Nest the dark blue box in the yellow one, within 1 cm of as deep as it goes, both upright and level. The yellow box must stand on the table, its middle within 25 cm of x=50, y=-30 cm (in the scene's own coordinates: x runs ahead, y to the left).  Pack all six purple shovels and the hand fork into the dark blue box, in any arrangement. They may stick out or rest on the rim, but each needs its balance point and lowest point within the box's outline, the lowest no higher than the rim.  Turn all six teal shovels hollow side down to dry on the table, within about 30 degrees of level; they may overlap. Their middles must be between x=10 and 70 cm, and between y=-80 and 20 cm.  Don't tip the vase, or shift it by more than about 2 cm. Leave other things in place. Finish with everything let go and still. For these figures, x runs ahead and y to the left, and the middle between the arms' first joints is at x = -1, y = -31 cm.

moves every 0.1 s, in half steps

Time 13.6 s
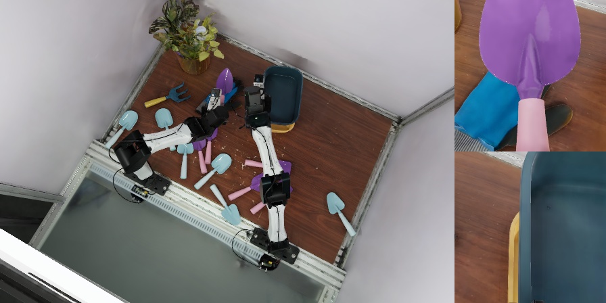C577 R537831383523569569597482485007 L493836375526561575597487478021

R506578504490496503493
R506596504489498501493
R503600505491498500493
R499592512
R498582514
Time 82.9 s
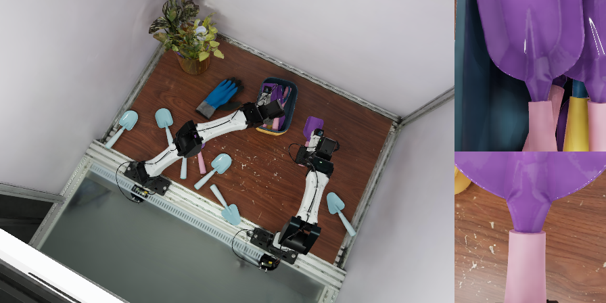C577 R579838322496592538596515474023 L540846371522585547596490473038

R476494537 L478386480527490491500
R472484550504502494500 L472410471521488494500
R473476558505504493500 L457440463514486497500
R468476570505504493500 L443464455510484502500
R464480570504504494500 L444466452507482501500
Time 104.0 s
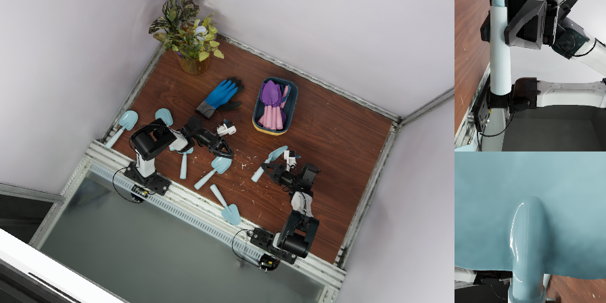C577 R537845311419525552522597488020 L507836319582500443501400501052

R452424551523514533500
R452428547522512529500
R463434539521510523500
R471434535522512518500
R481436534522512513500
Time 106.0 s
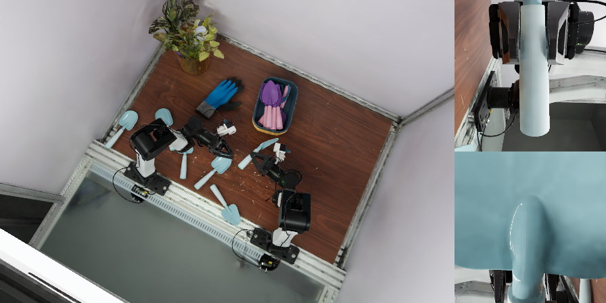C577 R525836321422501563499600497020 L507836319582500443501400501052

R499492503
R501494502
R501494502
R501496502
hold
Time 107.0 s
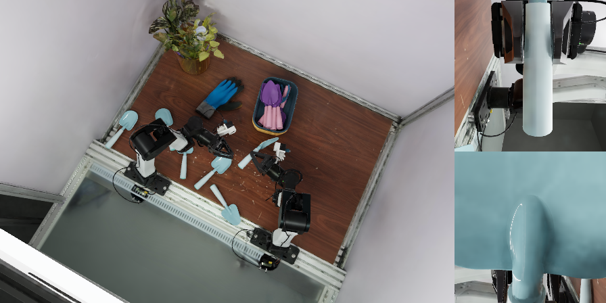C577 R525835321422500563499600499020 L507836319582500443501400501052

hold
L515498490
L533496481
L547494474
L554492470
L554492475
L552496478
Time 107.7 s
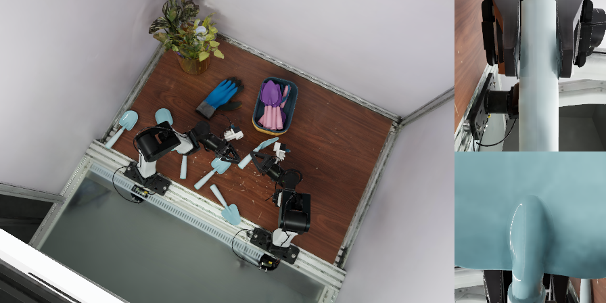C577 R525835321422500563499600499020 L514836313581501441501400500052

L544496485
L533496490
L521494498498496501494
L513494500498498501494
L509494500498498501489
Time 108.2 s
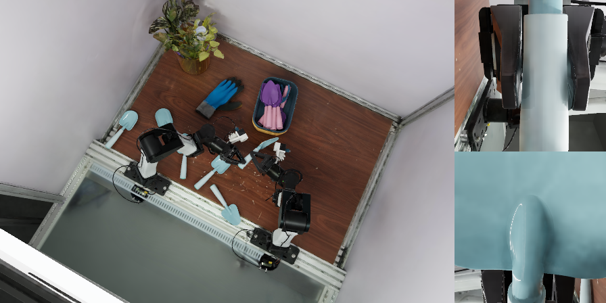C577 R525835321422500563499600499020 L519836311582501443502400500045

L506492499497500499489
L506492499499500498489
L505492497499500498489
L505494497499500498489
L504496498498500501489
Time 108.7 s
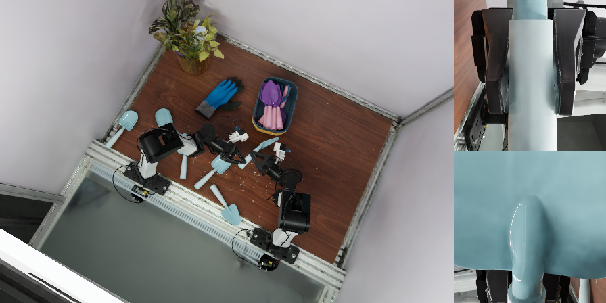C577 R525835321423501563500600498020 L519835311582500443501400500026

R499496498 L501500497498500501489
R499496498 L501502497498500501489
L501502497498500501494
L501502497498500501494
R499496498 L499502498500502500494
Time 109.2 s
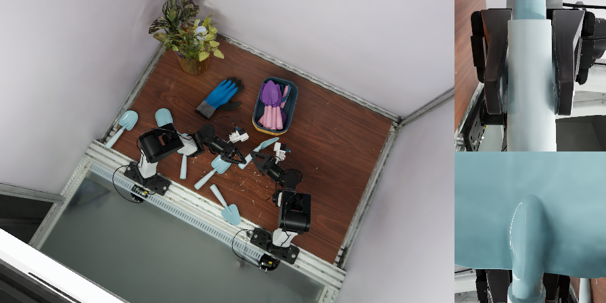C577 R525835321423501563499600498020 L520835311582500443501400501024

R497496499 L499502498500502500504
R497496499
R497496499
R497496499503500501532
R497496499503500501532
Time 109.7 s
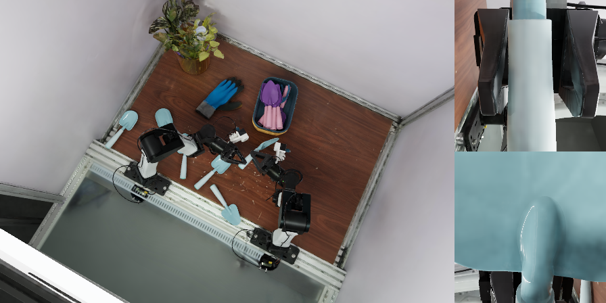C577 R525834321422500563499600500041 L520836311582500443502400502024

R499500498500500500520
R503508501 L498492505
R503510501 L499490507
R503512501494500501500 L498490505
R503512501494500501500 L499490503
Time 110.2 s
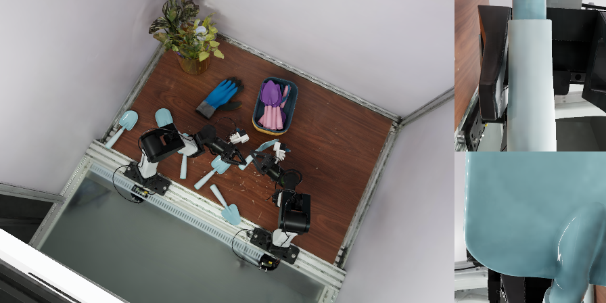C577 R525833321422499563499600501051 L520837310582501443503400502024

R503512501 L498492501
R520510486 L478492513
R537510470 L459492525504500498500
R546510454497496495500 L437488523511496508500
R538502443502492490500 L425490507518496518500
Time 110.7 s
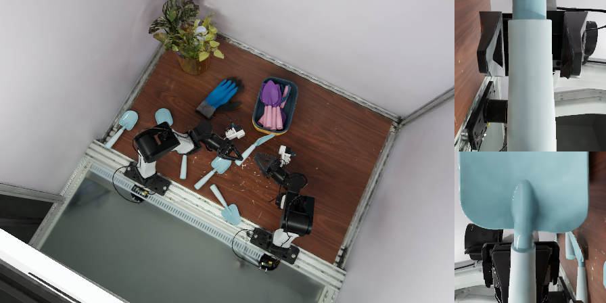C577 R531836318424501565499600497051 L515834315583503445503400499024

R507496443505480475500 L423492481524498530500
R481504445504474464500 L426510468528496542500
R465516448501470457500 L427538463525492554500
R457534455495468455500 L429550466524488562500
R454550454488468454500 L431550470528488564500
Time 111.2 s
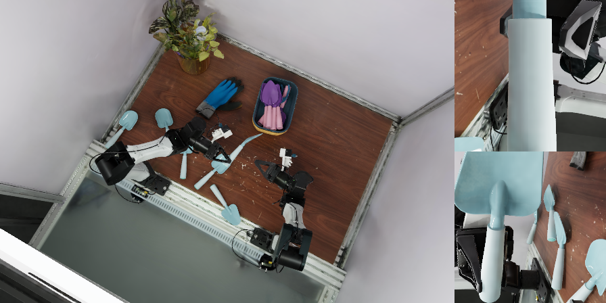C577 R529831311419514556522597507051 L503827310583527452519404480024

R452552450487470453500 L430546473530488563500
R455546446488472450500 L430548481532486562500
R458542447490474449500 L430550490531486561500
R463538449492474448500 L435554504532486560500
R467534452494474449500 L440552515534486559500
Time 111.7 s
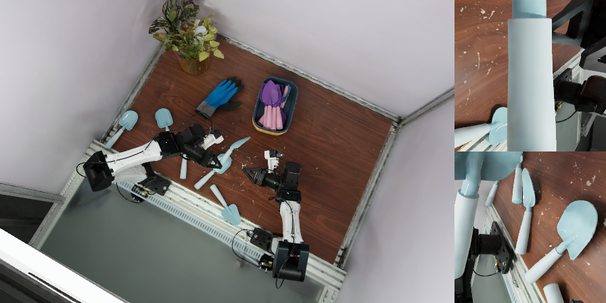C577 R520836303418540541548587510051 L493830307573559465548420465024

R469528455498474447500 L444554526535486556500
R469524457498476447500 L447554533539486554500
R473520460501476448500 L453560544539486554500
R475518463501478448500 L458566550539486554500
R478518466501478448500 L464568561538486553500
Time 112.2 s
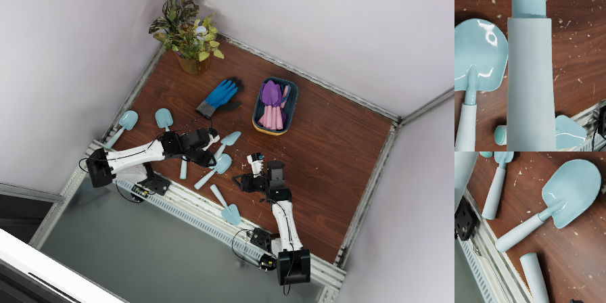C577 R511839296428564527569569522051 L487837313554583485571446455024

R479516468501478448500 L465566565536488549500
R480514470502480447500 L470562569537488546500
R481514471502480447500 L472558568536490545500
R483518471502480447500 L474558569535490543500
R485520474500482446500 L476556568535492543500
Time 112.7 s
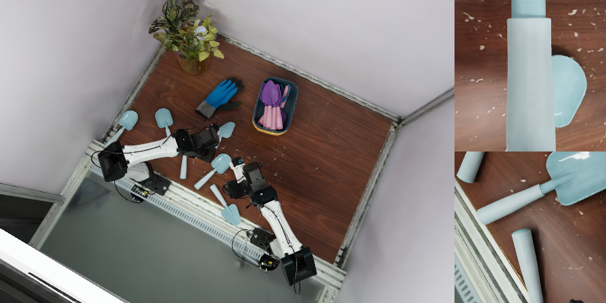C577 R503840289446582519582545537051 L484849324531595504584474453024

R486520473501482448500 L476554568534492541500
R489516479500484451500 L479546564533492539500
R498514483500490460500 L480534553529494530500
R499512485501492462500 L483518538522496520500
R496510484502492463500 L485506523515498512500
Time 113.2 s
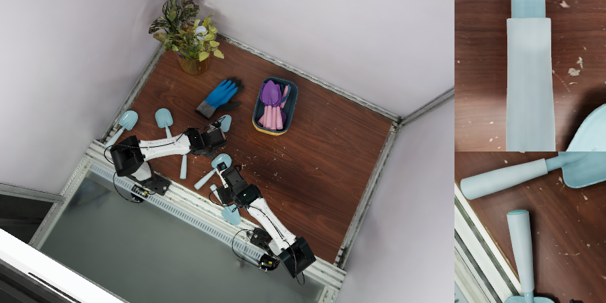C577 R499842284467593515585522548051 L482856332514597517589495454024

R492508484501490466500 L488504515512498510500
R500506491500496473500 L490504512509500509500
R505506493499498476500 L491504509506500508500
R503506492498498479500 L490504507506500508500
R495504491498496479500 L491504505505500506500
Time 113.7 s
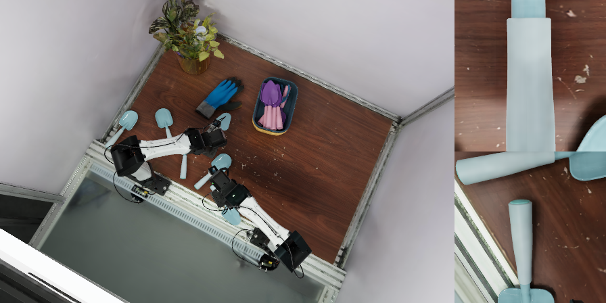C577 R496843282479597514583510554051 L481856334513597520589498454024

R495506489498496479500 L492504502504500507500
R496506488500496478500 L493504499
R500504491499498480500 L493504499
R504504496499500485500 L495502498
R506502499499502489500
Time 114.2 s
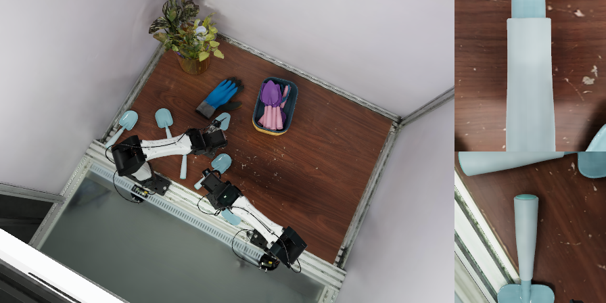C577 R494844280487598514582503558051 L481856334510597522589501454024

R508502498498502492500
R506502499497502495500
R504502500
hold
hold
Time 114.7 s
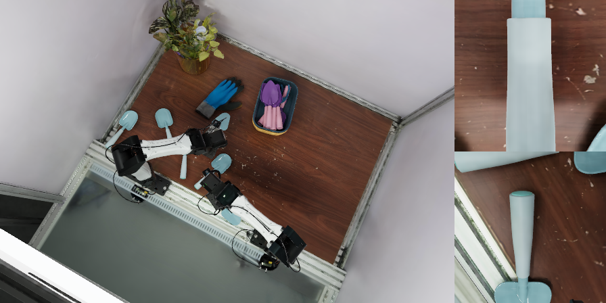C577 R495844280489599513582502557051 L480856334510597522589501454024

hold
hold
hold
R490520507 L500520500
R482540513 L500542500
R478556518 L500564500
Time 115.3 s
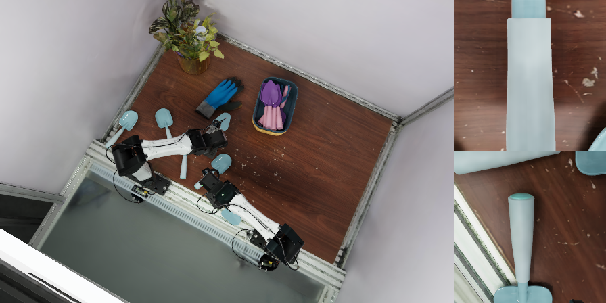C577 R494847281490599512582501557051 L481858334510597522589501454024

R474564520 L496578497
R474568520 L500562500
R472568521 L505544502
R474568520 L508524503501500493500
R475570517 L505516502
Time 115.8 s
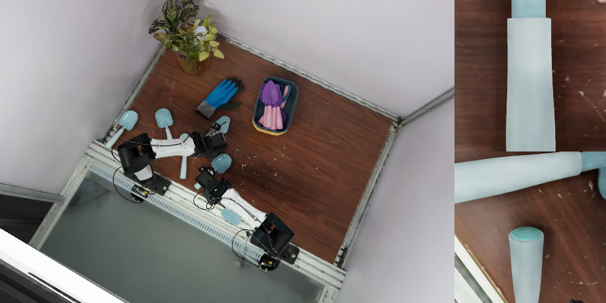C577 R490860285491599512582501557051 L481867334510597522589501454024

R483572511 L500514500499500498517
R488574506 L497512499498500501517
R493560504 L494514496498500501511
R493544504 L492514497
R492524502504500504494 L492482497496500497500
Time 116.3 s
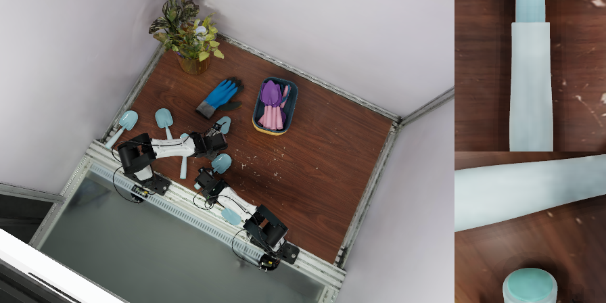C577 R489870286491599512583501556050 L481868334511597522589500454040

R494514501504500503494 L492448497495500494500
R499512498501500502489 L496418496494500492500
R502512495500498500489 L497396499490498476500
R504512494500498500489 L495390498484498463500
R504512494500500500489 L484408495478498457507
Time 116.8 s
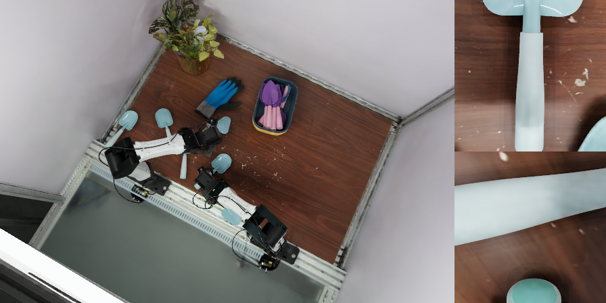C577 R488871287490599514583501556032 L480853335523595519589487456042

R504510494499498498489 L483422488476502456507
R502476499499500503489 L487446479476504461506
R501444502500502504489 L490462476476506465500
R502418504499502507489 L495466476477508467500
R505396520500508522494 L500458478477506460500
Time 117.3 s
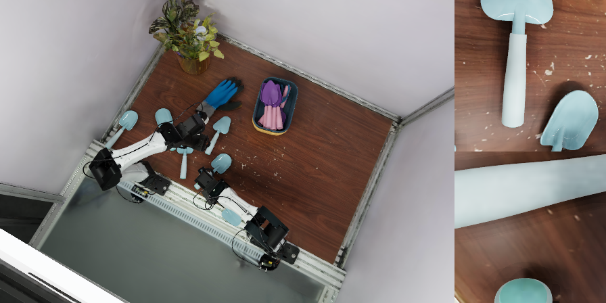C577 R489867286490599513583501556024 L477844335545589509584462462049

R511392530497514535494 L502450477477506454500
R520412535495520543494 L509448473478506448505
R516428532493518548504 L517446476478506444505
R509444527494514550500 L527448473477506442500
R506454526495514552500 L531448473479506441500
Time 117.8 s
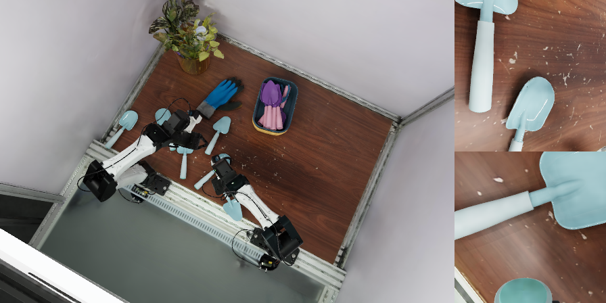C577 R495854295468594514589524539024 L476838332569573498570434472053

R502454530497512555500 L538448469478504439500
R497450535498514559500 L543448469479504437500
R497446538501514560500 L548450471479502437500
R495442538504514561500 L552448474481500436500
R495438538504514561500 L556446474481500436500
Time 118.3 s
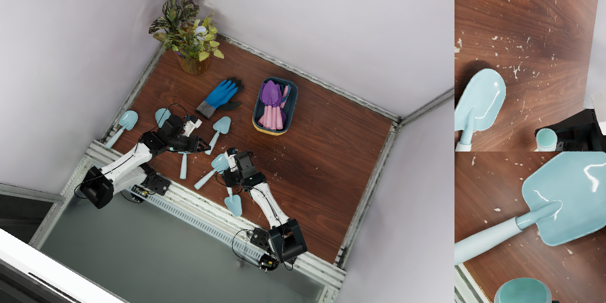C577 R500851301447583517584548526024 L481838326585551492550415485053

R494436541505516563500 L560442472484500432500
R497434542505516563500 L563440470484502432500
R497432542506516562500 L563434473485500431500
R499428543506516562500 L560428477486498428500
R500428545508516561500 L556420478489494425500
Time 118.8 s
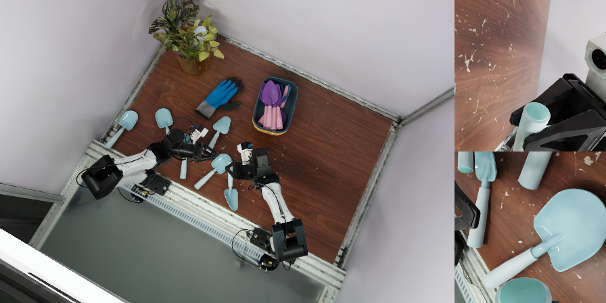C577 R503847309428564526569572511024 L491841319596526487526404501053

R503426546508514561500 L541412493497494437500
R505428545508514561500 L527408500504494446500
R506432546507514559500 L514408506511494454500
R506436544507514559500 L507422505512496465500
R509434545507516559500 L503448501509498478500
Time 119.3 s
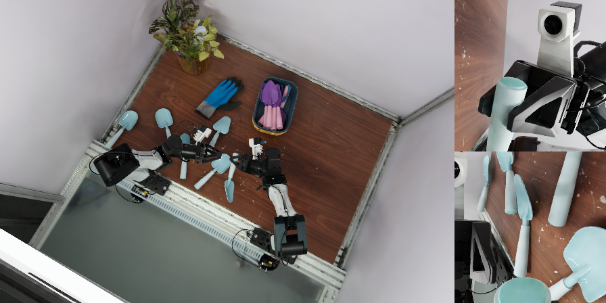C577 R507842317417541538544590500024 L495834319599506490507400503053

R512428546509516558500 L501466497506500486500
R514424545512514555500 L500474496505502488500
R514424540514512546500 L500478496504502491500
R512428532515510539500 L498484496504502494500
R508436521516504528500 L498492496
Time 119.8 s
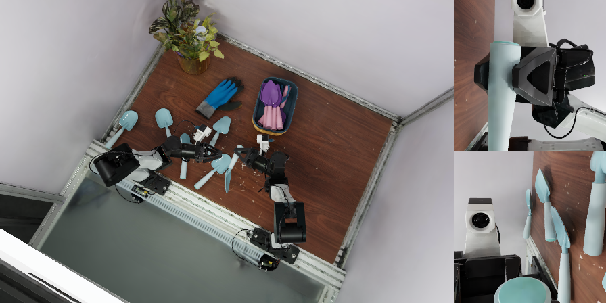C577 R510837325415519549518598494024 L495830319600501490502400501053

R508444516516502523500 L499496498
R508452512514502520500
R510458511513504521500
R510462511510504520500
R513462513510506520500
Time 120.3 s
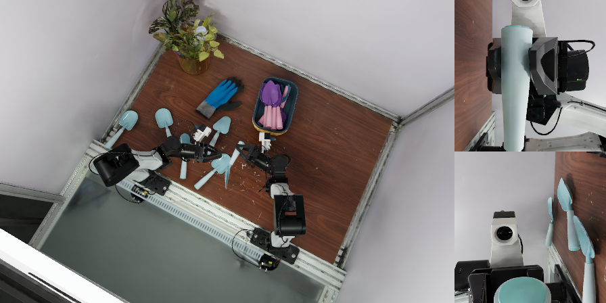C577 R511833328415508552505600494024 L495830319600501490501400501053

R513462512511506517500
R511466508513504512500
R508470503512502505500
R508474503513502503500
R508478503512502501500
